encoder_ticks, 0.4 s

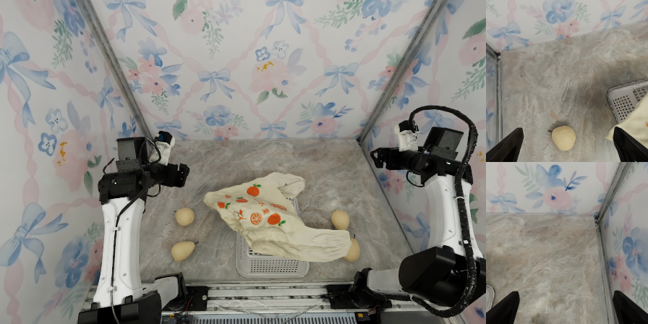R joints -25 79 84 -45 -20 -17, 375 -414 307, 79 1 -61, 2 -100 1, 91. L joints 9 68 85 -61 17 16, 314 302 322, 72 -19 -67, -26 -97 -1, 91. Camera -114 80 865, 64 0 -77, -1 -100 -1
1767,2947,3009,1533,1825,1855,91,2153,2824,3013,1357,2240,2231,91

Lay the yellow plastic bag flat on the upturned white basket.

1767,2947,3009,1533,1825,1855,91,2316,2938,3008,1530,2271,2238,91
